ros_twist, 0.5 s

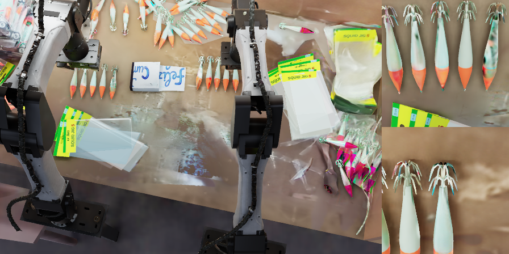R 468 -127 62, 3 1 -100, 19 -98 0, 32. L 353 252 135, -1 0 -100, 15 -99 0, 59. Camera -75 -114 1168, 30 6 -95, 21 -98 0

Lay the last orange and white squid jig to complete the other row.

right_twist: {linear: {x: -0.009, y: 0.064, z: 0.078}, angular: {x: 0.06, y: -0.16, z: -0.05}}
right_gripper: {position: 0.060}
left_twist: {linear: {x: 0.000, y: 0.000, z: 0.000}, angular: {x: 0.00, y: 0.00, z: 0.00}}
left_gripper: {position: 0.060}
